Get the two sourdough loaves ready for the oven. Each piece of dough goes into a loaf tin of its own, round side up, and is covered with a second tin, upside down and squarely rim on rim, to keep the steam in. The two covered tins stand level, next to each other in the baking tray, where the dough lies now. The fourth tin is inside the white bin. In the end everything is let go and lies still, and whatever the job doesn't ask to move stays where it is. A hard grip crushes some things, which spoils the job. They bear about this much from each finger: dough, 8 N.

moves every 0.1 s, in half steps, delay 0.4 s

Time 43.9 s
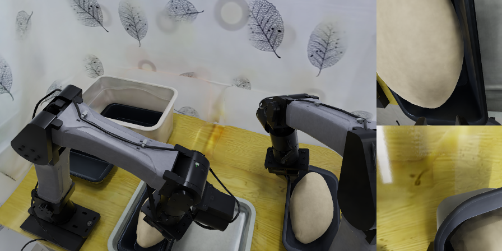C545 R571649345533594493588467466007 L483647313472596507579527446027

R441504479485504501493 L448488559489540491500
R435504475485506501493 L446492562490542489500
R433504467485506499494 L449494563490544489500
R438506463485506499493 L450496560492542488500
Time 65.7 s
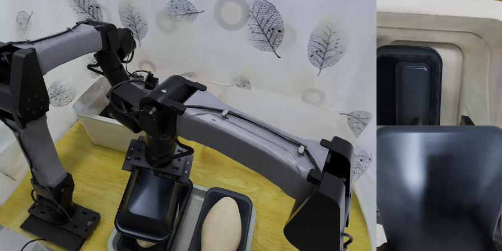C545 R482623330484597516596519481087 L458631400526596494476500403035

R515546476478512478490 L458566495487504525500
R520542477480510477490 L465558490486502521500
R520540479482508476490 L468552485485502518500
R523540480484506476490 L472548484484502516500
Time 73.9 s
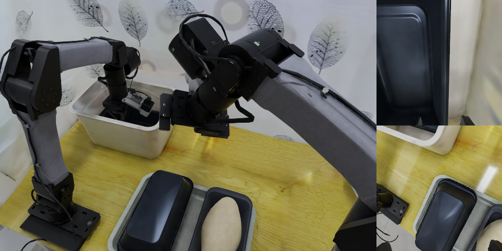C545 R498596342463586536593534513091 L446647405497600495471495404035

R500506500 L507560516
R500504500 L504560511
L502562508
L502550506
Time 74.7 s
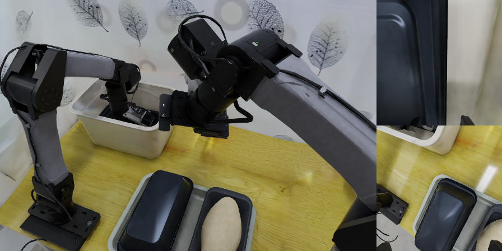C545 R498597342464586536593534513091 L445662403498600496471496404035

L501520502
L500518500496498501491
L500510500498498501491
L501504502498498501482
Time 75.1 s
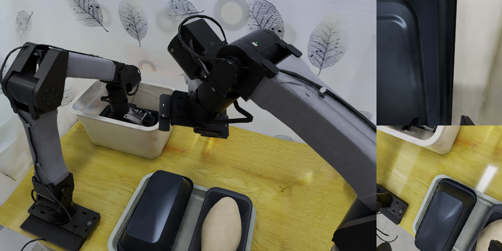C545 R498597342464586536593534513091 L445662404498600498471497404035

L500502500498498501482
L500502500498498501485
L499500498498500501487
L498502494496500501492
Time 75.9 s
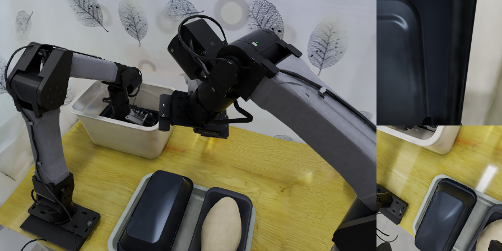C545 R498597342464586536593534513091 L445664405498600497472497404017

L510464491
L508436491497500499490
L506416492497502499488
L503422491499502498489
L501414479498500486491
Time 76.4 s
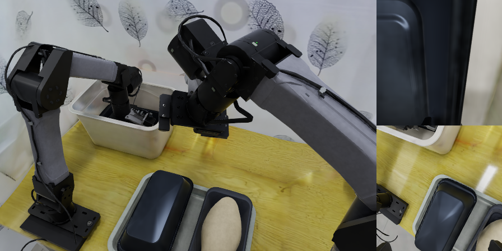C545 R498597342464586536593534513091 L445663405498600497472496404016

L496410463494498475494
L502394466498496467495
R505488496504498501500 L507374470503496459495
R508476493511496501500 L517364474507496456494
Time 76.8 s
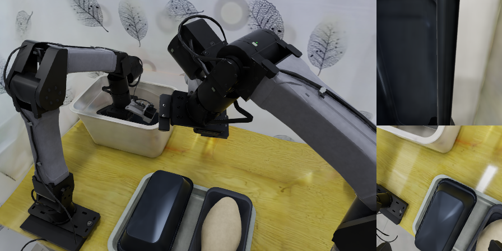C545 R498597342464586536593534513091 L446655406498600496473495404007

R510468492513494502500 L522374472507500456494
R517446486522490503500 L536368463503500451494
R525422481529486505500 L550360452501498445494
R532398475538484507500 L572348443502498441494
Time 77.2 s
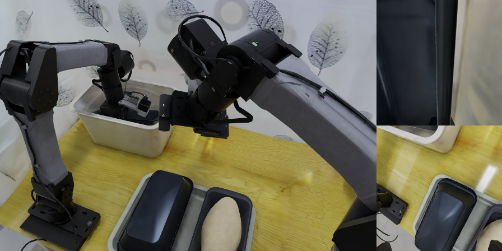C545 R498597342464586536593534513091 L446645401512599489477492403007

R530410482533488506500 L558374452505500452494
R532404481538488507500 L568372444505498450494
R532398481542486505500 L580372436500498448494
R535382478547484508500 L600360425499498439494
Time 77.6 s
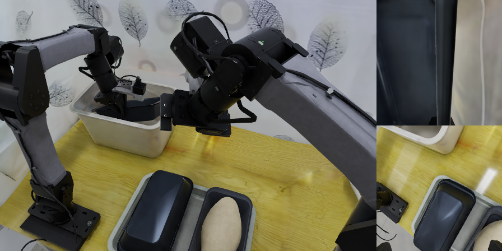C545 R500592341461584538592534519091 L451631397531594487478493403007

R527396481540488508500 L579378439502500449494
R529390478543486509500 L574374432502498447494
R529390478545486509500 L576370425497496444494
R532382475549484509500 L582358408494496437494
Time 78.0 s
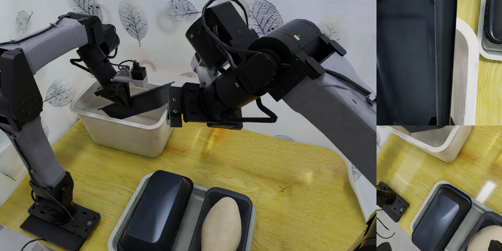C545 R503585339458579545590532529091 L460619391548586484479494402007

R527396481541488510500 L564376426499498446494
R529388478544488513500 L557376425496498442494
R529384478546486512500 L557376425493498441494
R532376475551486513500 L561366411491502434494
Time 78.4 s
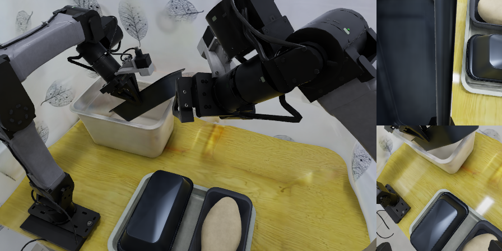C545 R506575337453572551588529539091 L471607381563575480480491402007

R527388481544490513500 L547380430500502443494
R530384476547488514500 L542368428499504439494
R532380475549488516500 L544360427498506435494
R530382476549488516500 L544358421498510435494
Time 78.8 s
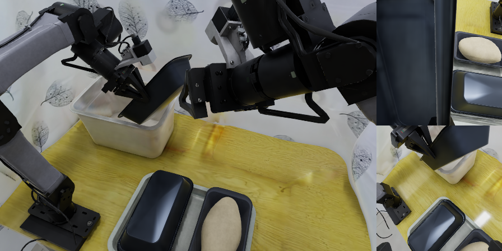C545 R509566334448564557584525548091 L478596370576561477482485403007

R528382476547488516500 L538350422500512435494
R524388476545486517500 L530348431504510436494
R519400481543488515500 L525352435503512438494
R514408485540488514500 L521350434503512438494
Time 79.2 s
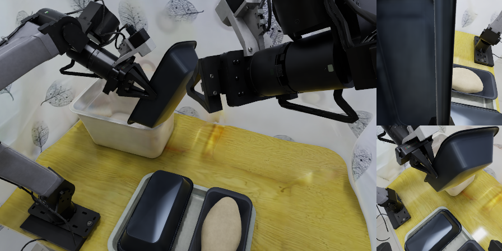C545 R512557332444555561580519557091 L484585360586544473481479404007

R510412484538488515500 L515350436505512437494
R503420491534488514500 L508346434506512435494
R505428490530492515500 L496366449513508443494
R503434491528492514500 L490364449515504443494
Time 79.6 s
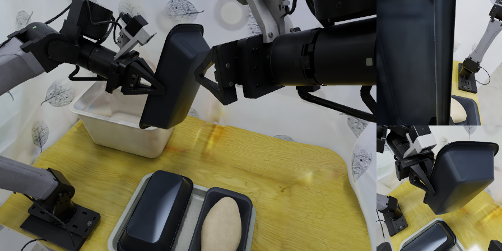C545 R514549331440546565577513562091 L491574352592526469476474407007

R501438491526492515500 L485366452515502443494
R503444491523494513500 L481378454517500448494
R500450494521494512500 L476380457517500448494
R500452494519496513500 L471384461517498448494
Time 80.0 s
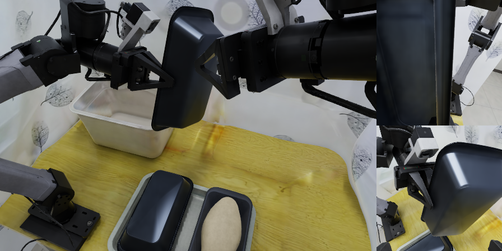C545 R513546332437541566575509566091 L495565346592510463468470410007

R500454494519496513500 L468388460517498448494
R499458496516496512500 L465394463517496450494
R500458494516496512500 L461396464518496452494
R502454493516496512500 L460398467518494452494
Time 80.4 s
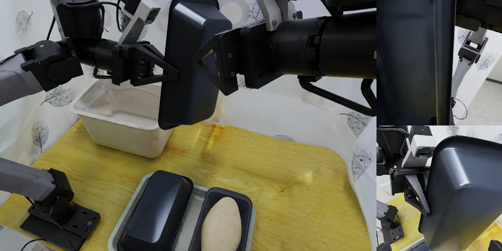C545 R512545333436538567574508567091 L497559342592501460463469413007

R501456496516498512500 L460400467518494452494
R499458496516498512500 L460402467519494454494
R499460496516498510500 L458404467517494455494
R499462496516498510500 L457408472517494456494
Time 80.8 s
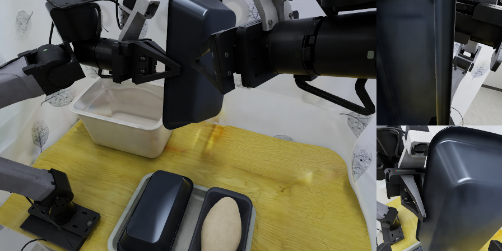C545 R511545334435538566574508567091 L498555340591495459460469414007

R501460496516498510500 L455412477518494458494
R503462495514498510500 L453416479519494460494
R502462493514498510500 L455420479521494460494
R502462493514498510500 L455422479521494462494
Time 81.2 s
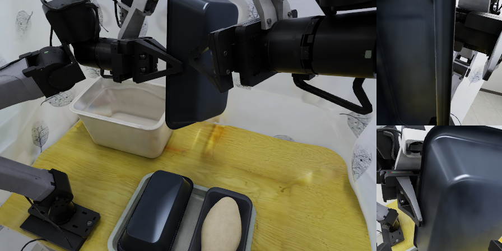C545 R511545334435537567574507567091 L499553338591491459458469414007

R504464492513498508500 L455422479521492462494
R506470492511498507500 L458426480520494464494
R508478491508498504500 L467438483517496469494
R506488492 L482458489513498477494
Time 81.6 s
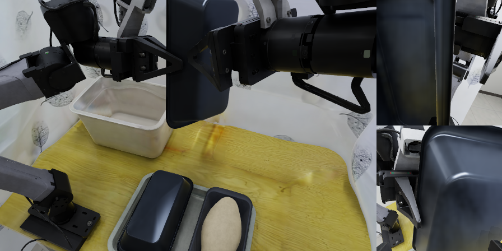C545 R510544335435535567573507568091 L499552338591489459458470414007

R501496496 L494476496508498487494
L500488500506498492494
L501494502
hold
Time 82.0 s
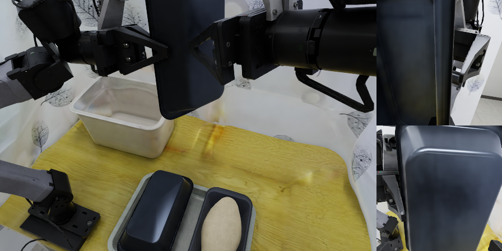C545 R511540334433530568573506568091 L494544335590481460457480412007

hold
L503502501
L503504503
L503504503
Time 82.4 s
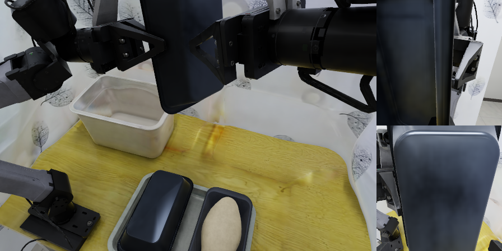C545 R511540334433529568572506569091 L493542335589478461457484411007

L503504501
L503504501
L503504501
L503504501
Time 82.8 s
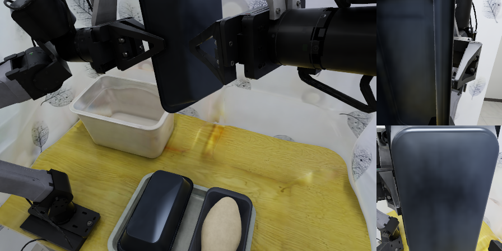C545 R511540334433529568572506569091 L493542335589478461457485411007

L503502501
R499504509499494503500 L503504501
R497506516497488505500 L503502501
R495510523498484507500
R487512523499478509500
R480514521499474509500
R481504519501472510500
R480500509503478510500
R478502503504484505500
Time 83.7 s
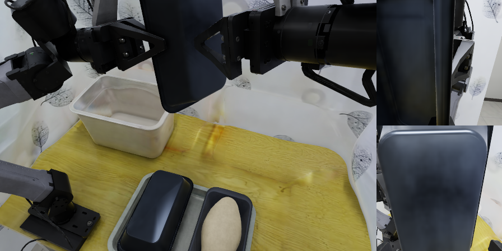C545 R512540337430529566570509571091 L493542335589478461457485411007

R474506498501490502500
R477502495
R477502493502498499500
R479502494
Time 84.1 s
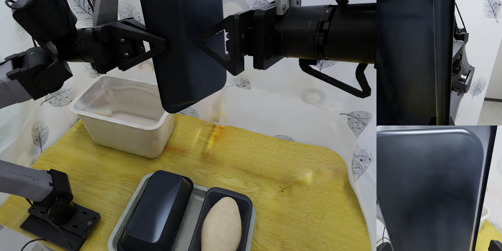C545 R511541339423526558563512577091 L493542335589479461457484411007

R488502502
R489504506502512499500
R488504508501520497500
R487504511503526497500
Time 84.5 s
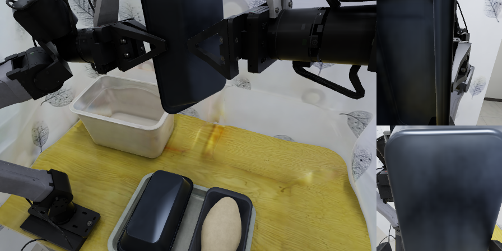C545 R509541337422526556561512579091 L494542335590479461457484411007

R487504511501526497500
R491502511500520500500
R497502511499512503500
R497500509499506504500
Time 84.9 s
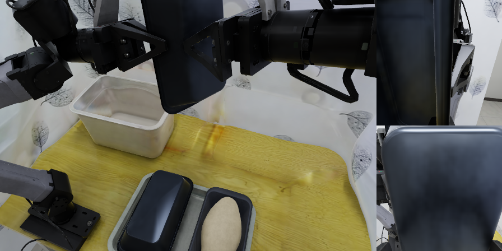C545 R508542338427527563567507574091 L494542335590479461457484411007

R497500509497504505500
R496500508497504505500
R496500508497504505500
R497500509497504505500
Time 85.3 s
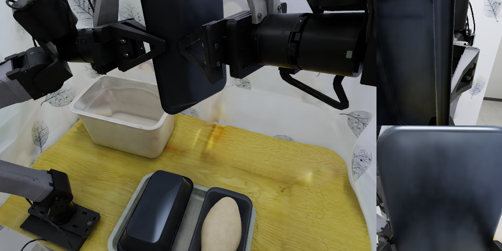C545 R507542338432528567571505570091 L494542335589479460457484411007

R497500509497504505500
R496502508
R496504508
R496506506
R497506505
R497506503
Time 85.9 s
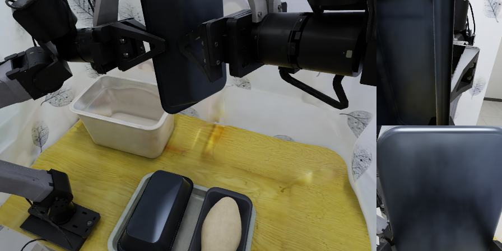C545 R507541338431527568571507570091 L493542335589479461457484411007

R499506503
R500506500
hold
hold
